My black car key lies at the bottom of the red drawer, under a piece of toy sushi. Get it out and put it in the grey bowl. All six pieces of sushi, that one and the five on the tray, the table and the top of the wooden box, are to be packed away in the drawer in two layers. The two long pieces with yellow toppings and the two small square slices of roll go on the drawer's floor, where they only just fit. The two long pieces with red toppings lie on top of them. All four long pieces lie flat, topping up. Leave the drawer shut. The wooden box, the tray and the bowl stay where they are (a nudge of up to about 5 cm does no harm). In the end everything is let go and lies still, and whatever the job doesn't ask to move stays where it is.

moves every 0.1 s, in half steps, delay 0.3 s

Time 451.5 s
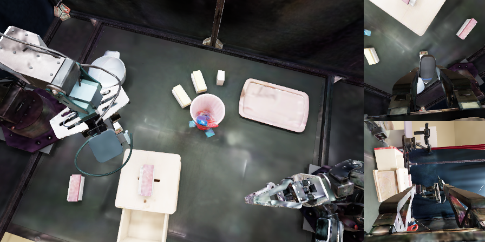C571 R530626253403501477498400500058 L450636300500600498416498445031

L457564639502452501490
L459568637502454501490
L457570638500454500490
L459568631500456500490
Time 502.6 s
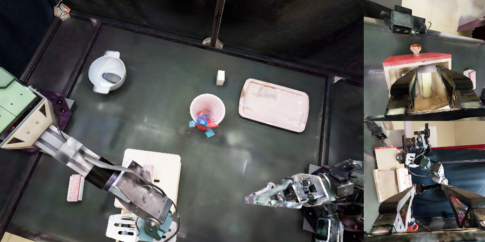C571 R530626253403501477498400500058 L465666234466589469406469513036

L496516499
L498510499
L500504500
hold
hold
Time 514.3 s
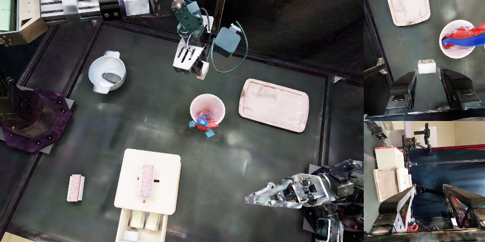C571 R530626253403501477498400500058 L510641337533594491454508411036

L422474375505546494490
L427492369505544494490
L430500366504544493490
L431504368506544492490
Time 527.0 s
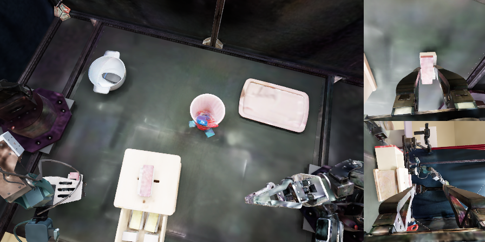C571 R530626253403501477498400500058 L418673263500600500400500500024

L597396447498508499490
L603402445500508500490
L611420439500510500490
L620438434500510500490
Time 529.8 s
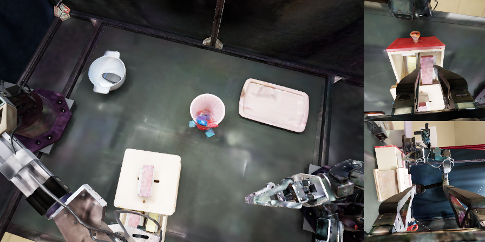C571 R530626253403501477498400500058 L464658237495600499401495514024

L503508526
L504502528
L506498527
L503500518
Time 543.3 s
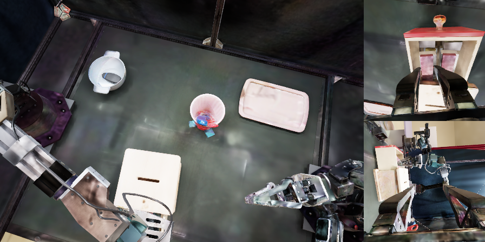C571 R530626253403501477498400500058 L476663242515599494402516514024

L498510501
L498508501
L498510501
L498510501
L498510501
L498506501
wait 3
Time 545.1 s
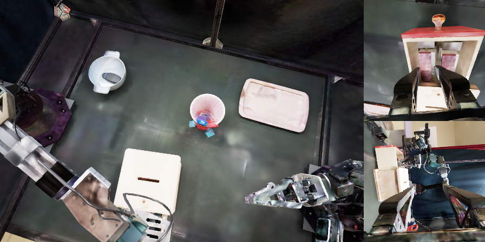C571 R530626253403501477498400500058 L475664243515599494402515516029

L498478501
L498468499499500502500
L496458495
L494438485498498509500
L487422477501498516500
L478426454508498514513
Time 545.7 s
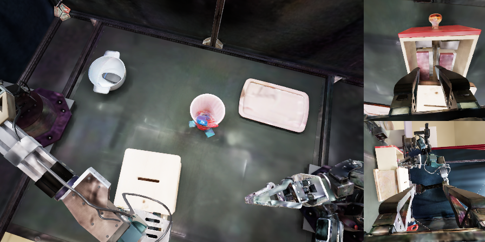C571 R530626253403501477498400500058 L474663243512599496402512516029

L471444436516500512513
L469462430516502504508
L471474436515504500500
L487482462508502498500
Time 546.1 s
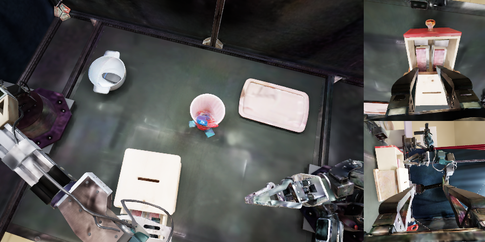C571 R530626253403501477498400500058 L472653240503600500401503514037

L496488480
L504488491
L505490494
L503490495
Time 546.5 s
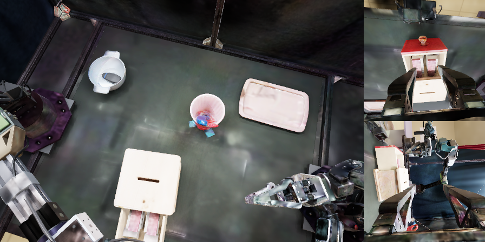C571 R530626253403501477498400500058 L467650231501600507401499517041

L503490495
L501492496
L501494498
L499496498
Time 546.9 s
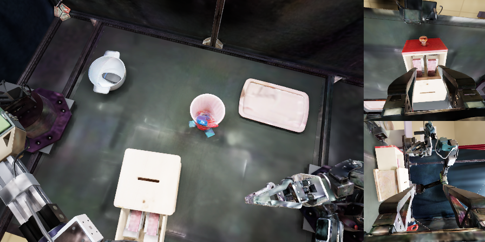C571 R530626253403501477498400500058 L468649231501600508401500516041

hold
hold
hold
L496514485508500498500
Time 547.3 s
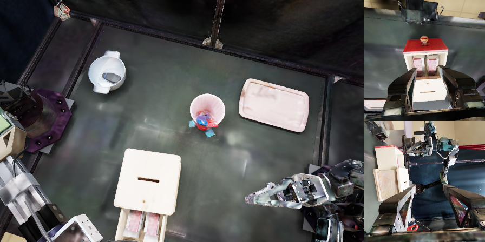C571 R530626253403501477498400500058 L468649230502600507401501516041

L493528469515500496500
L490550457522502496500
L487560454524504497500
L492560471520502498500
L496554487514500498500
L502550501510500497500
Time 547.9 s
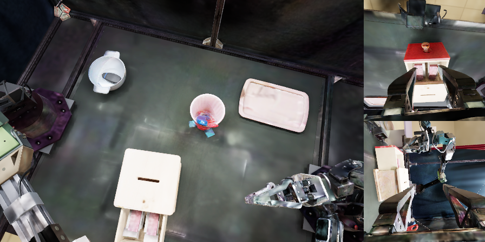C571 R530626253403501477498400500058 L467654225504599516401502515041

L504548507508500498500
L505540524511500501500
L502528537513500500500
L507522560516500499500
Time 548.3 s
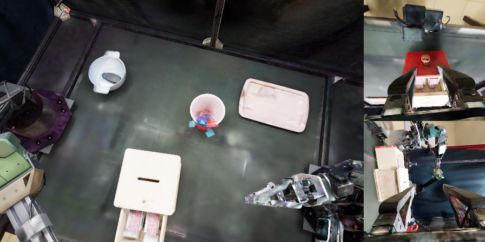C571 R530626253403501477498400500058 L467662222506597523401502516041

L512514576520500498500
L519502588520498496500
L523498593520498496500
L522498589520498496500
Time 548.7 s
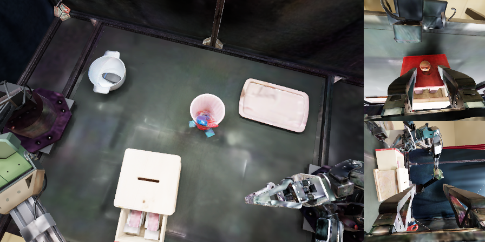C571 R530626253403501477498400500058 L466669227506595531402501517041

L520496582518498497500
L515494565512498499500
L511492553508500500500
L511492545
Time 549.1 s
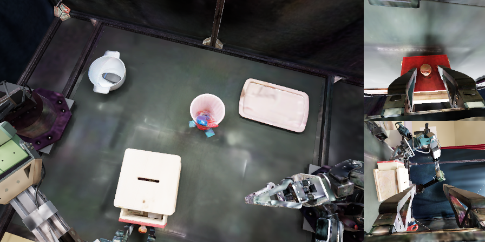C571 R530626253403501477498400500058 L469671240508590542401501517041

L510492543
L508492533
L505492526
L505490517
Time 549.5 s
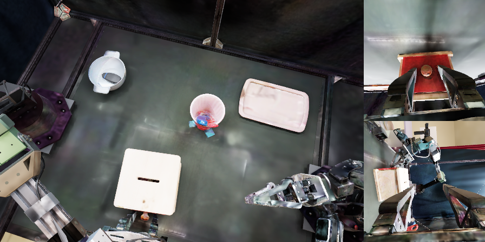C571 R530626253403501477498400500058 L470671247509589546401501517041

L504492515
L504492515
L503492512
L502496508
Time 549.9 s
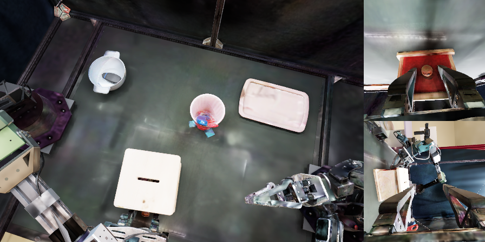C571 R530626253403501477498400500058 L471671248509588546401501517041

L502498508
L502500506
L502498506
L503500503
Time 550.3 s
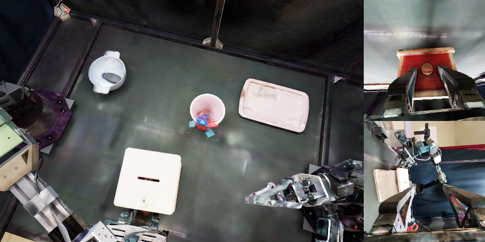C571 R530626253403501477498400500058 L471670249509588546402501517041

hold
hold
hold
hold
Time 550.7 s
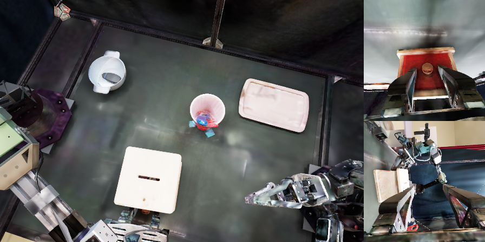C571 R530626253403501477498400500058 L471670250509588546401501517042

L497494482
L494490466
L492468444492500500508
L485454425486502502508
L479436419478504504500
L477428419474504505500
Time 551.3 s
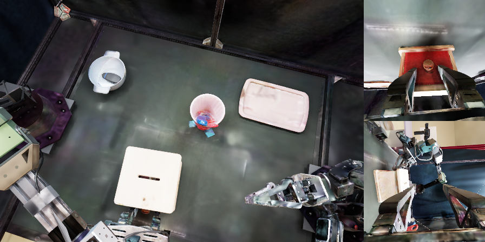C571 R530626253403501477498400500058 L472667249508589546401502515043

L479440435476504505500
L483452449480504504500
L485472463488504501500
L487482470492504500500
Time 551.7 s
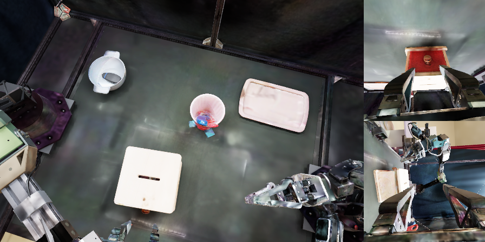C571 R530626253403501477498400500058 L471655240506593536401501514049

L489490476495504497500
L489492476495504497500
L491492478495504497500
L489494476496504499500
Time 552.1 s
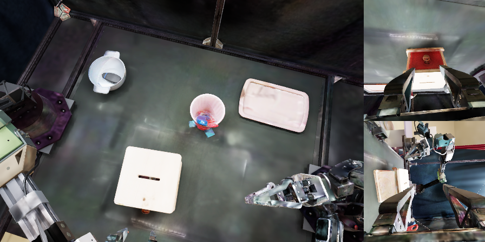C571 R530626253403501477498400500058 L470651237505595531401500514049

L493494481
L492498488
L498500494
hold
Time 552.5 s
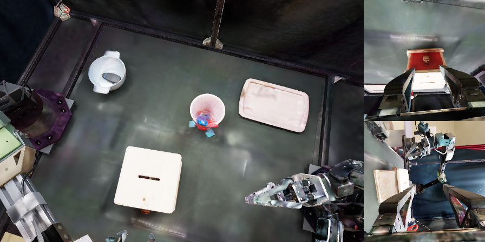C571 R530626253403501477498400500058 L469651235506595530401501515049

hold
hold
hold
hold
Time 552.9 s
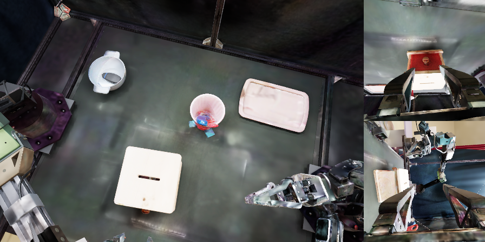C571 R530626253403501477498400500058 L469650234506595529401501516049

hold
hold
hold
hold
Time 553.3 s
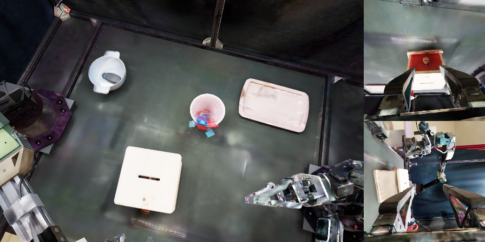C571 R530626253403501477498400500058 L469650234506595529401501516049

hold
hold
hold
hold
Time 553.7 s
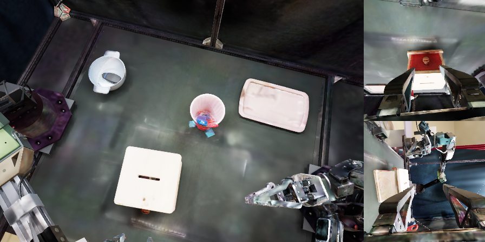C571 R530626253403501477498400500058 L469650234506595529401501516049

hold
hold
hold
hold
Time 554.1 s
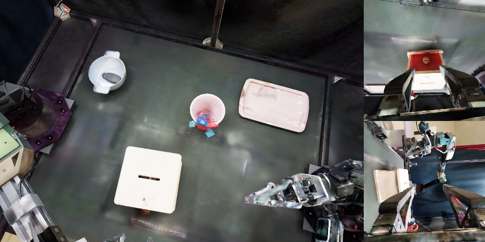C571 R530626253403501477498400500058 L469650234506595529401501516049

done
